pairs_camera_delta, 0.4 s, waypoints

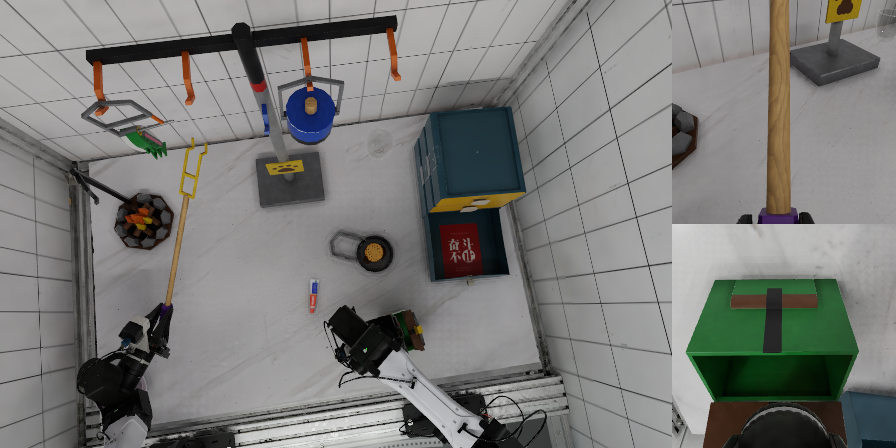R 130 251 1014, 33 6 94, -31 -93 17, 41. L -386 196 1009, 37 -82 43, 93 37 -9, 20. Camera 1164, 0 -19 -98

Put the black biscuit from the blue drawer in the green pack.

R: position x=+2 y=+4 z=+1 rotation rx=-0.8 ry=+0.2 rz=-0.2 grip=-2 | L: position x=+0 y=+0 z=+0 rotation rx=-0.1 ry=+0.0 rz=-0.1 grip=-11
